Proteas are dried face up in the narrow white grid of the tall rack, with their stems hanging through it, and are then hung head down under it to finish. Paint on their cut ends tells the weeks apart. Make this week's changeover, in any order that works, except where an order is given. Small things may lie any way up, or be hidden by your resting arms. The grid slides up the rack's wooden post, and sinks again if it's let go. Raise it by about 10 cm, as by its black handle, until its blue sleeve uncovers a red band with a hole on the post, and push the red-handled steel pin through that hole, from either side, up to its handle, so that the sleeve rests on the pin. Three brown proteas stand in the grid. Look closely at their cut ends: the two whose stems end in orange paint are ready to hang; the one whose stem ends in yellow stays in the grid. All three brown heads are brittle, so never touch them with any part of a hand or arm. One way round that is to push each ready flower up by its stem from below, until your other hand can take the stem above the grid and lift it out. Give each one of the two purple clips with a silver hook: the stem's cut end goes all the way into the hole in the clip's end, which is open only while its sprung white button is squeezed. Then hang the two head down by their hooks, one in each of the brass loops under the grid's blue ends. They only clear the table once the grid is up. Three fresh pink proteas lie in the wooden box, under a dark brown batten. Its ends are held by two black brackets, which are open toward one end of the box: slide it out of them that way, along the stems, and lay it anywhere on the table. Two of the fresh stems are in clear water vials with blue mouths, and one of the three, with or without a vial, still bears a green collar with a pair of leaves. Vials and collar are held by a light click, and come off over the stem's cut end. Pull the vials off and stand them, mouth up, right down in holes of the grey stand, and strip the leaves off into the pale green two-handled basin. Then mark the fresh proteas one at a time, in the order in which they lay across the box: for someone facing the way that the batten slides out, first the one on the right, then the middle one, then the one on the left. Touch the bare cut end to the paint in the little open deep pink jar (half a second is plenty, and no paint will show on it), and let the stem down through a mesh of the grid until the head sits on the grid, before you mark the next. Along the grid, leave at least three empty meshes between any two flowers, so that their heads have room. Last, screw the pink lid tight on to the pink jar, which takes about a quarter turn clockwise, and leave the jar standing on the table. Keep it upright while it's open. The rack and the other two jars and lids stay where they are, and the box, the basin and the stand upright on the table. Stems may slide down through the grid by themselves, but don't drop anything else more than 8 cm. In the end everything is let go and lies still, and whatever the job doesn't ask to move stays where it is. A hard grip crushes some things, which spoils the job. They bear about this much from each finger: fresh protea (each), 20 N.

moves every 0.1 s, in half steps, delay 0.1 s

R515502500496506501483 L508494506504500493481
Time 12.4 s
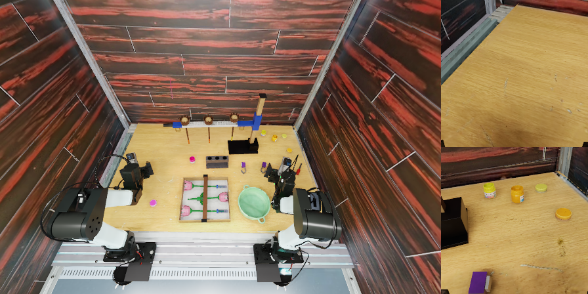C551 R581691372516528595598507481091 L398695371465540585593503537091

R529502499490510503483 L516488512506500486481
R535502500489512504490 L528476523514500471490
R540492502490514503500 L540466534519498459500
R539492503490514503482 L542462535521500458500
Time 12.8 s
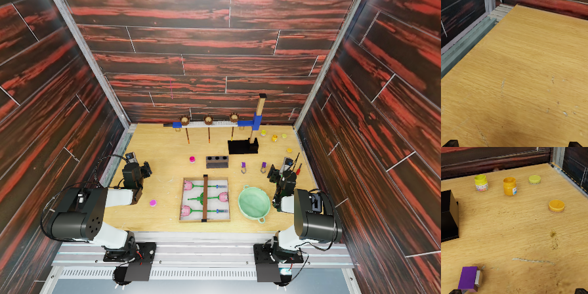C551 R584692372520533592597506477074 L400694373467540586592493539073

R540496500489516504483 L538464530519500461500
R542496500487516504491 L532470524515500466500
R541496498488516502500 L530472522513500469500
R539494498490516501500 L535466527517500466500
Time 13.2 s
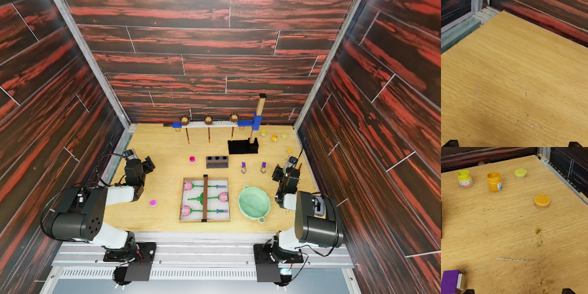C551 R589693372524540589596506471057 L405690377473538588589475538073

R535496498490516501500 L538462528520500463500
R539494498490516503483 L535466527517500466500
R544490499490518503483 L530470522516500470500
R546488499490518503490 L530470524515500468481
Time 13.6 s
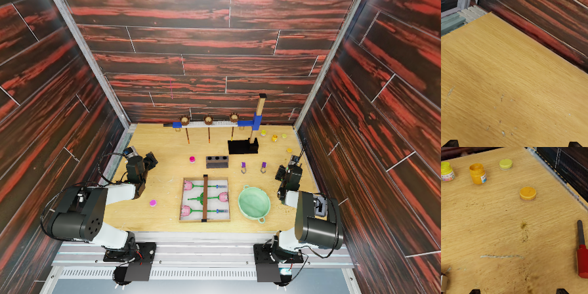C551 R594694372529546584593505465041 L409686380478535591584459536073

R544490499488518502500 L535470527517500466481
R539492497490516501500 L537466531519500465489
R539492497490516501500 L534468529517500468500
R538496495490516501500 L531472526515500468500
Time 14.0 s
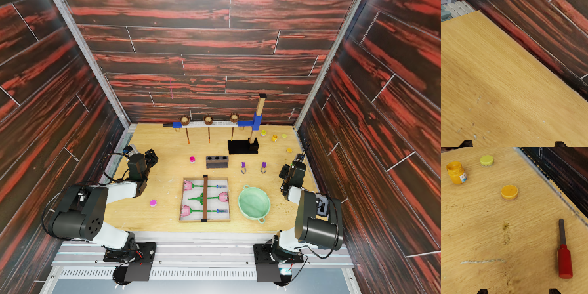C551 R599694372534551579591504459040 L413683383482532593576445534054

R543496495488516502500 L529470527516500470500
R547496496486518502500 L534468529517500468500
R551502497484520503500 L537464533520500463500
R546506494484520503500 L536466529519500465500
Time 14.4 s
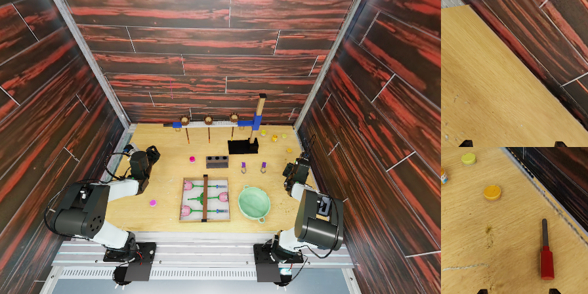C551 R605692372538555574588502453040 L417680387485529595567433531054

R539510492484518503500 L531468526518500469500
R527508492488512502500 L531466526518500469500
R519504494492510502500 L534464529521500464500
R513500496496506501500 L534462529521500464500
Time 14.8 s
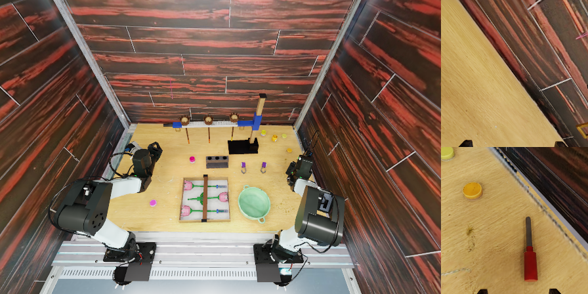C551 R608694372541560568585501448040 L421677390488524596556422527054

R512498498498506501500 L532464528519500467500
R513496500 L529464527518498469500
R511494501 L527466525518498469500
R513492502 L529464527519498467500
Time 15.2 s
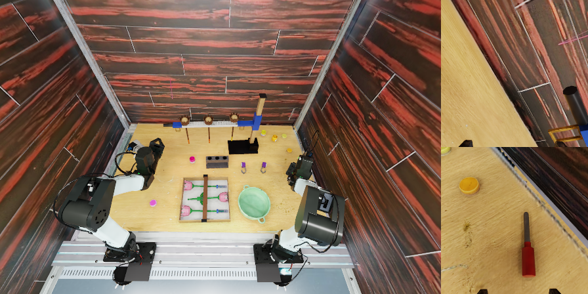C551 R608695371541562567585501448040 L425674394491519598544413521054

R511492503 L530462529520496463500
R511492503 L527464527517496468500
R511492503 L523466522517496472500
R511492503 L524466524517496468500
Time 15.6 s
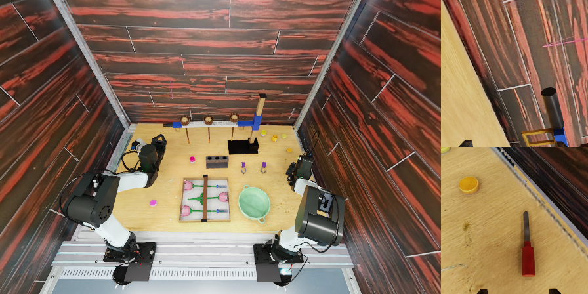C551 R608695371541562567585501448040 L429670397493513599530406515054

R511492503 L527466525519496465500
R511492501 L527468525517498468500
R508496500 L523470520517498472500
R504498499 L518472518515498474500
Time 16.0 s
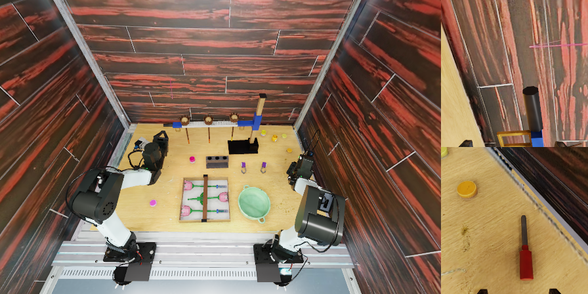C551 R610694371542561567584501446040 L433667400493508599517402509054

L517474516514498477500
L517476516513498479500
L517476514511498482500
L517478514511498482500
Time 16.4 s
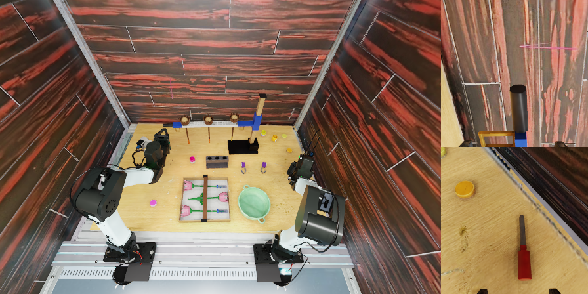C551 R610694371543561567584500446040 L435665402493504600508400505054

L517480514511498482500
L512484513508498485500
L509488508505498490500
L506490505505498494500
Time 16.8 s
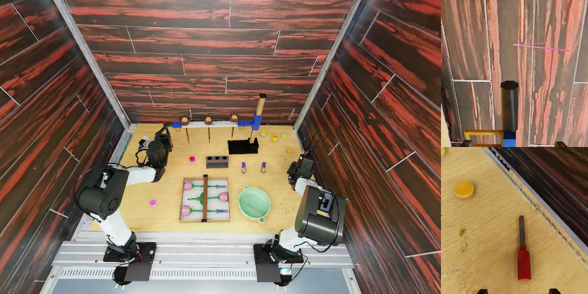C551 R610694371543561567584500446040 L436663404493502600501400502054

L506492505
L507492504
L507492504
L507492504
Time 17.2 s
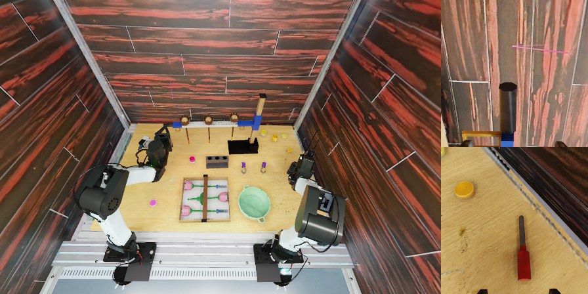C551 R610694371543561567584500446040 L436663404492502600501400502054

L507492504
L507492504
L506494505
L503498503
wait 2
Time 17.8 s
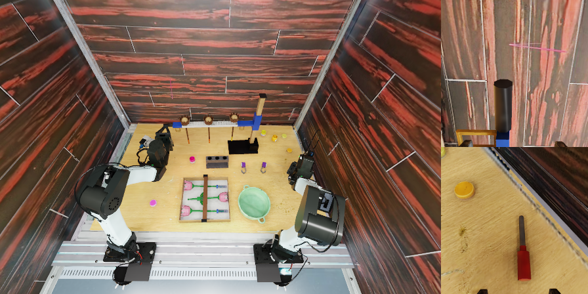C551 R610694371543561567584500446040 L437662404492500600500400500054

hold
R505510503
R508520506
R516542512
R522556516
R517542516
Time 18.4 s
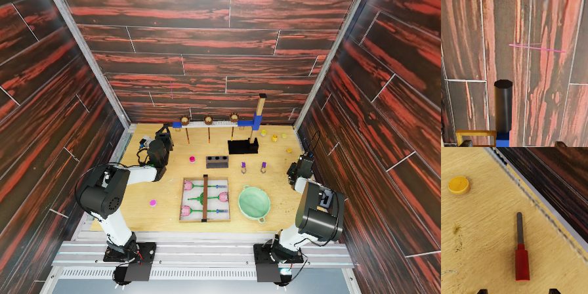C551 R612700372543563564583500444040 L437662404492500600500400500054

R515536516506496498500
R512526517508494498500
R512530517505492496500
R506526513504492499500
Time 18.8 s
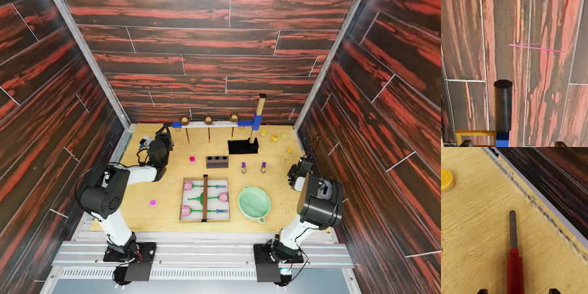C551 R615706374544563564582500443040 L437662404492500600500400500054

R504518513504492499500
R503512518504494499500
R505512517504494499500
R506512519504494499500
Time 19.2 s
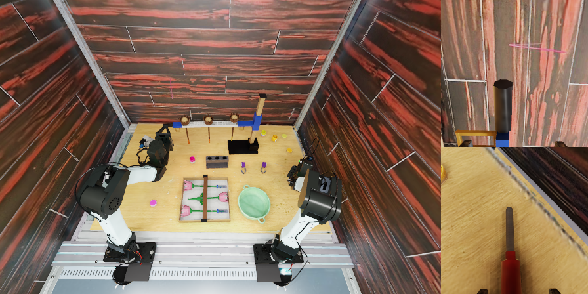C551 R616709375544563564583500444040 L437662404492500600500400500054

R505508515503494497500
R503508516503494497500
R503508518504494499500
R502506514504494499500
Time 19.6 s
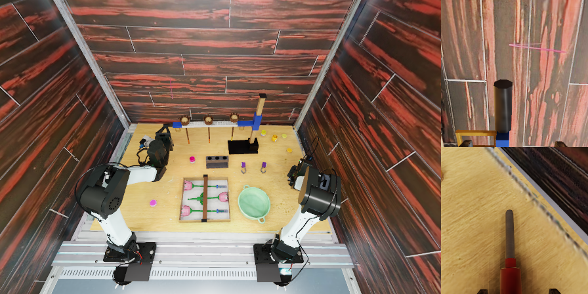C551 R617711377544563565583499444040 L437662404492500600500400500054

R501504510504496499500
R498502507
R498500507
R497502505
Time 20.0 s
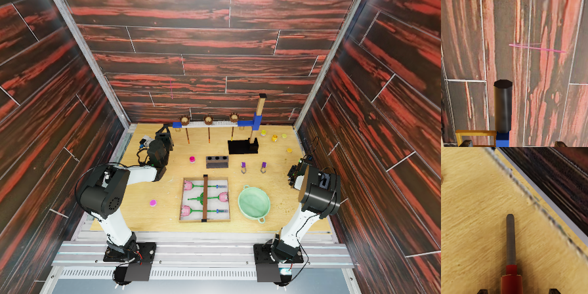C551 R618711377544562565583500444040 L437662404492500600500400500054

R495504506
R495502506
R495502506
R495504506
R495502506
R495502506
R495502506
R495502506
R495502506
R497502503
R497502503
hold
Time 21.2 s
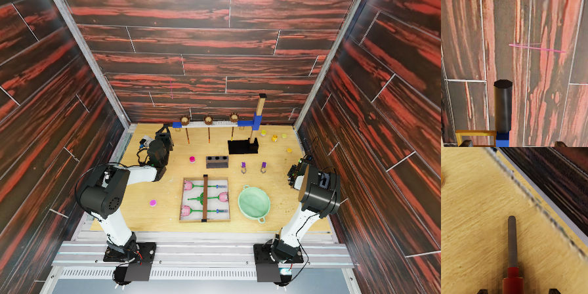C551 R618711378543561566584500445040 L437662404492500600500400500054

hold
R498504499
R499504498
R499504498
R499504498
R499504496
R499504496
R499502496
R499502496
R499508496
R499516496
R499516496
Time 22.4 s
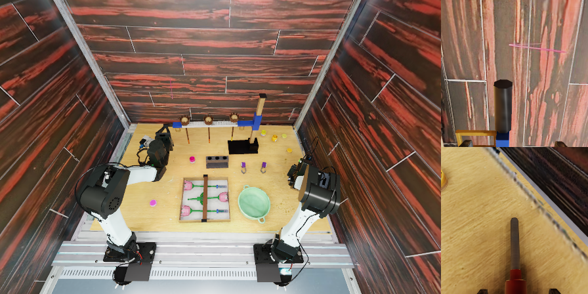C551 R618711379543561567584500446040 L437662404492500600500400500054

R499518496
R499518496
R498516494
R498520494
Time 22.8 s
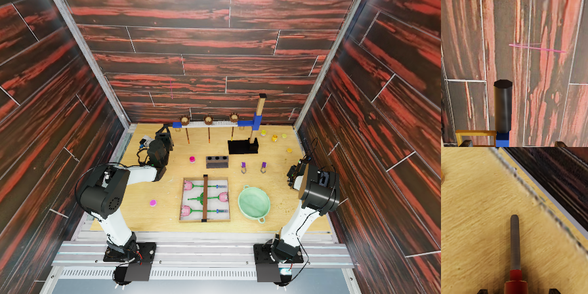C551 R618714379543561567584500446040 L437662404492500600500400500054

R498520492
R498520492
R497522490
R494528487
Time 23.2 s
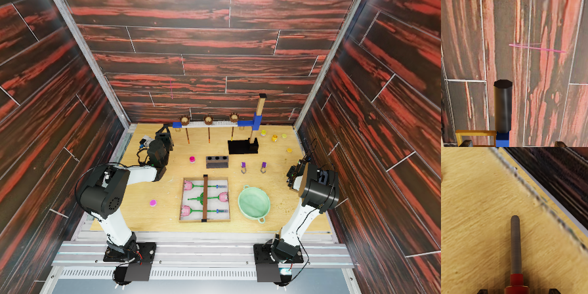C551 R618714380543559568584500446040 L437662404492500600500400500054

R493530485494500502500
R500500500500500500500
R500500500500500500500
hold
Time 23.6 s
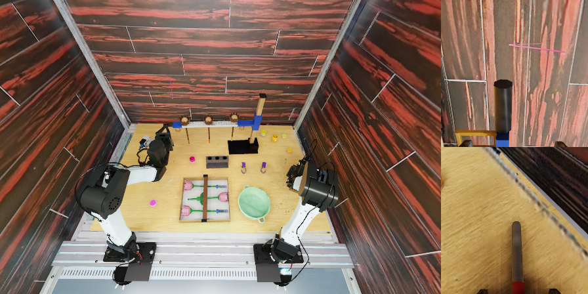C551 R619714381544558569584501446040 L437662404492500600500400500054

hold
R499502498498500501460
R499502498498500501460
R499502498498500501482
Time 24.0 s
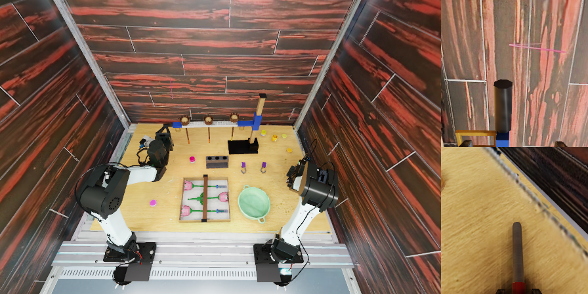C551 R618714381544557569584501446015 L437662404492500600500400500054

R499502498498500501485
R499502498498500501485
R499502498498500501485
hold
hold
R499502496
R499502496
R499502496
R499502496
hold
hold
hold
hold
R499502496
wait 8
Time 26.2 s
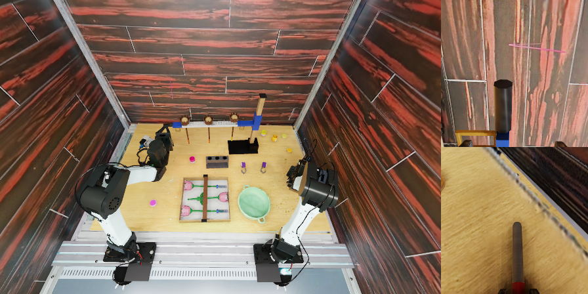C551 R618714381544558569584501446015 L437662404492500600500400500054

hold
hold
hold
R500502500
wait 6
R500486500 L503502497
R500472500 L505506494
R495442504502500501490 L506508494
